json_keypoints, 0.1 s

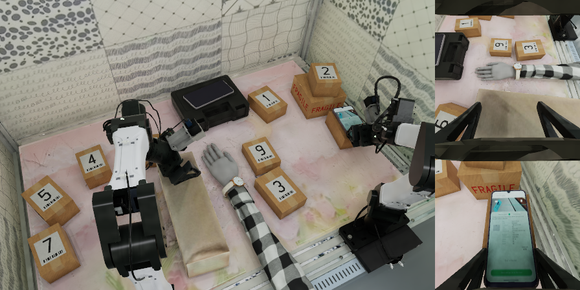R 263 -455 73, 68 -15 -72, -23 -97 -1, 75. L 316 113 187, -1 -69 -72, -100 0 2, 91. Camera -186 270 909, 56 -27 -78, -43 -90 0
{"right": {"points": [181.2, -437.0, 159.0, 273.2, -409.0, 73.0, 251.8, -501.2, 72.1]}, "left": {"points": [317.8, 196.0, 272.9, 260.8, 112.6, 187.8, 371.5, 113.0, 185.2]}}

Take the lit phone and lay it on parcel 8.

{"right": {"points": [182.2, -438.2, 158.1, 276.0, -401.0, 72.3, 251.6, -510.3, 71.4]}, "left": {"points": [317.8, 196.0, 272.7, 260.0, 112.6, 187.6, 371.9, 113.0, 184.9]}}
